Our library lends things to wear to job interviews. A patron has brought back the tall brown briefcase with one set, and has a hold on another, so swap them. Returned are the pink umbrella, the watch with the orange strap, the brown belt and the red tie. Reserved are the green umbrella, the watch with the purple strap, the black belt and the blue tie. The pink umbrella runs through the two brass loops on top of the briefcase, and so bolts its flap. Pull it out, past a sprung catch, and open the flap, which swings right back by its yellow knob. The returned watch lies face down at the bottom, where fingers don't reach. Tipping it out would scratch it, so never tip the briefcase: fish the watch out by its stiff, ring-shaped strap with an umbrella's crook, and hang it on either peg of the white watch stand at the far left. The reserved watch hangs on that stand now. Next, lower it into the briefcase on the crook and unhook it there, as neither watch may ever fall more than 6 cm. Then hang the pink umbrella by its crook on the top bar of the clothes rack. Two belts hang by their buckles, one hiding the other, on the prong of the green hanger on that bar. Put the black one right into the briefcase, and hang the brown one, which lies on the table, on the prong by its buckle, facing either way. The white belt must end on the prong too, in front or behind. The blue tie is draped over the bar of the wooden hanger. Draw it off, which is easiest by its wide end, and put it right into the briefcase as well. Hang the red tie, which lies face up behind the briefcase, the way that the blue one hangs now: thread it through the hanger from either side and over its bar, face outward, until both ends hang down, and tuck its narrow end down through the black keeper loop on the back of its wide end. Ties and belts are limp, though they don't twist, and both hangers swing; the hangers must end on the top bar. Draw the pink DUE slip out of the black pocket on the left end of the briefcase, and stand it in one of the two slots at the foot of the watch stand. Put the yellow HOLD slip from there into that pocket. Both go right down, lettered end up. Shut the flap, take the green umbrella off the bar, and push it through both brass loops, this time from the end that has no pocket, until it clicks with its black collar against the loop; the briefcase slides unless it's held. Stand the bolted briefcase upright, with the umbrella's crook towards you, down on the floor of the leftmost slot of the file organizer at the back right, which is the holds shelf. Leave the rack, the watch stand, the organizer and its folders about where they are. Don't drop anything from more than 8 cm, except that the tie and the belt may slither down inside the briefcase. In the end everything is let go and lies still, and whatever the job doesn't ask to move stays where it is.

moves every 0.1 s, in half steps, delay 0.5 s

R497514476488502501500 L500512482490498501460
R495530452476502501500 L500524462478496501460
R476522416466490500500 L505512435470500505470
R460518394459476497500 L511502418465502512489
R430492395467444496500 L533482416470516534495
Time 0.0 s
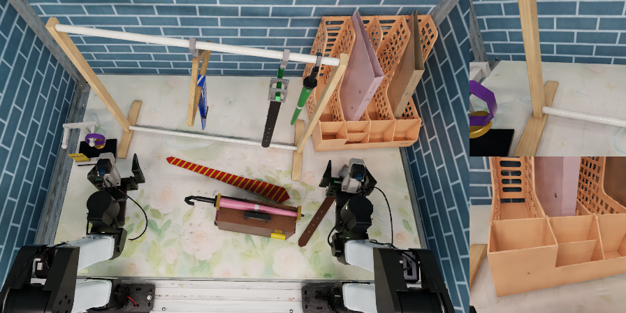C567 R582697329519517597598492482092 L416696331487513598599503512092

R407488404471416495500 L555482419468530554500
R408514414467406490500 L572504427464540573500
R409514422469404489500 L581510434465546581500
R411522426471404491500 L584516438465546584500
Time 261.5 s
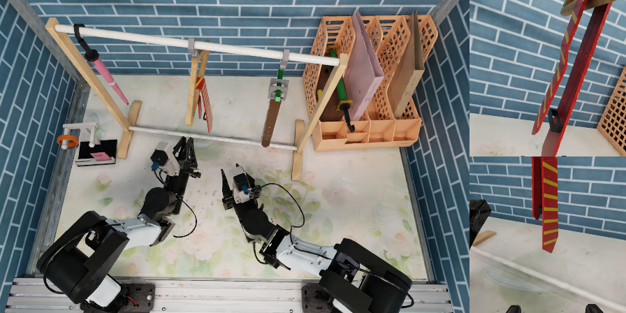C567 R497682320463505593593500537039 L468678337521484596592470475021

L516508569497492508500
L517508558497498508500
L518510552497504506500
L514514549494506505500
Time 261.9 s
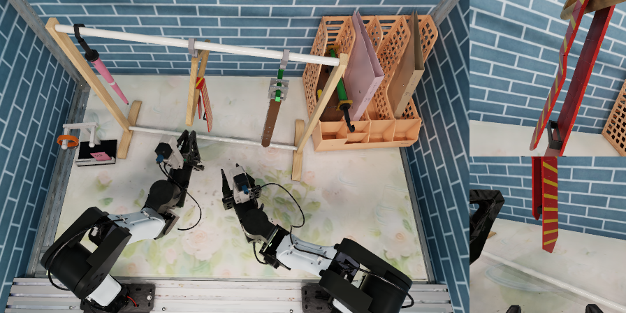C567 R497682320463505593593500537039 L470676343518483597594473478021

L514514549494506501500
L511502541498504500500
L510490533504502498500
L506496519
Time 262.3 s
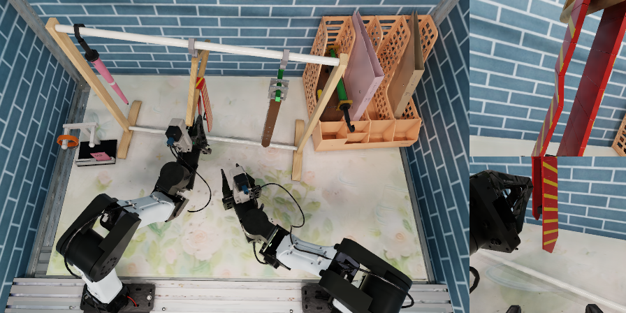C567 R497682320463505593593500537039 L474674354515482597595475480021

L503506512
L501516506
L501518506
L501516506498502500479
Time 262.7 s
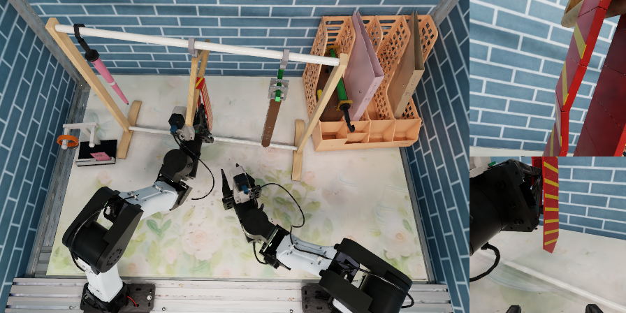C567 R497682320463505593593500537039 L475671360515481597595476481021

L500514504498502500479
L502504502500502500495
hold
hold
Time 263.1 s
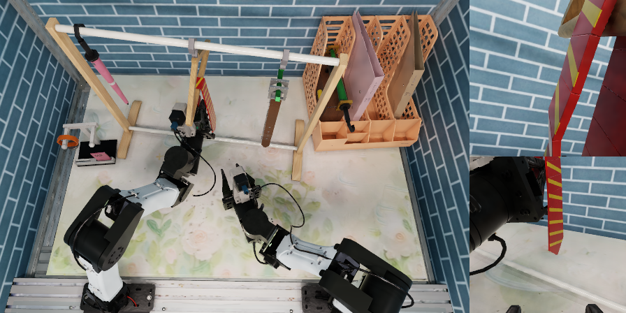C567 R497682320463505593593500537039 L475670362515479597595475480021

hold
L494482499497502490497
L486464500496504482497
L480454500493502477497
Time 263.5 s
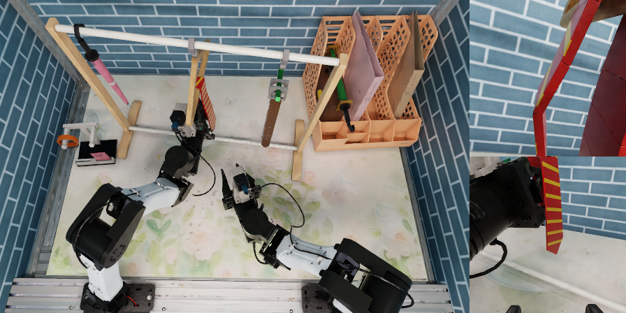C567 R497682320463505593593500537039 L475672362515480597595476480003

L474440501493500475497
L483428494497498470497
L491422489498496466497
L505450491497496476497
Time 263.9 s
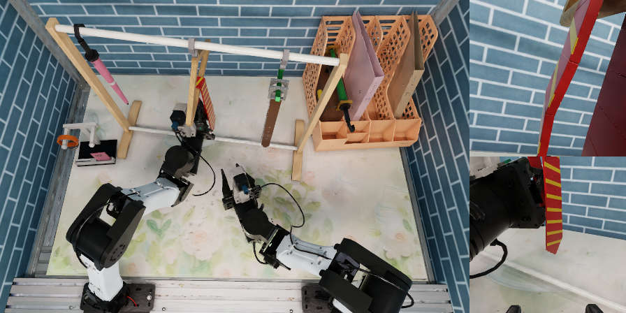C567 R497682320463505593593500537039 L475672363516481597594474479003

L514480496496498484497
L514496496497500492497
L509498495
L504498498
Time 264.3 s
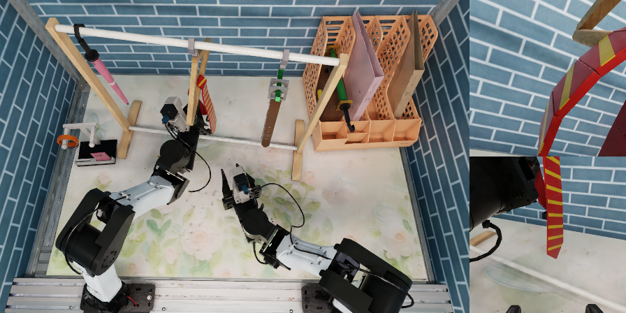C567 R497682320463505593593500537039 L473667363515483597591463480003

hold
hold
L504498498
hold
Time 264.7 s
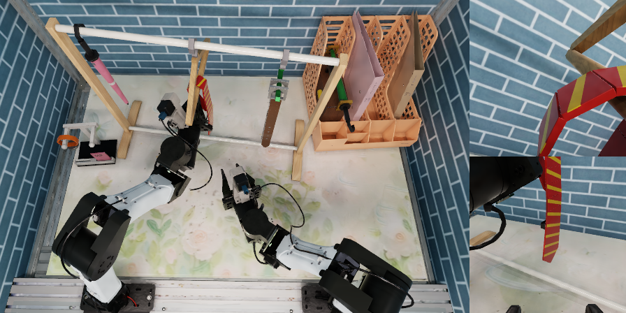C567 R497682320463505593593500537039 L473663363513482597588456480003

hold
hold
hold
hold
